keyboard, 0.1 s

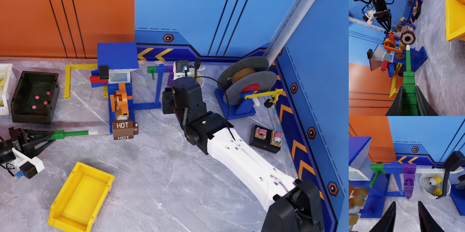R 87 627 466, -15 50 85, 98 0 17, 37. L -263 723 330, 86 13 50, 6 93 -35, 20. Camera 847, 12 85 51, 99 -14 0

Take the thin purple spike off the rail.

R> f1 w2 L> x13
